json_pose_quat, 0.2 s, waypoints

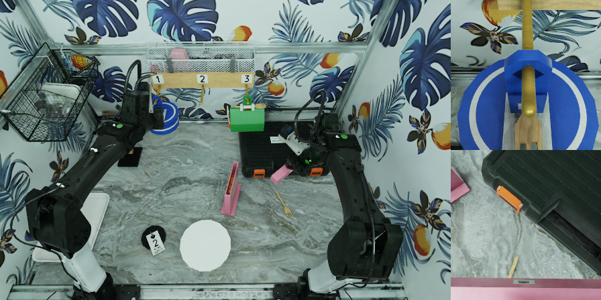R 362 -279 219, 41 30 -86, 65 -76 4, 30. L 519 188 294, 87 0 -50, 0 -100 0, 48. Camera -127 -58 898, 63 0 -78, -1 -100 0
{"right": {"position": [0.362, -0.279, 0.219], "rotation": [0.072, -0.903, -0.340, -0.254], "gripper": 0.030}, "left": {"position": [0.519, 0.188, 0.294], "rotation": [0.000, 0.867, 0.002, 0.499], "gripper": 0.048}}

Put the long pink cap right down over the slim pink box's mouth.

{"right": {"position": [0.360, -0.235, 0.220], "rotation": [0.106, -0.879, -0.407, -0.224], "gripper": 0.025}, "left": {"rotation": [0.001, 0.866, 0.002, 0.500]}}
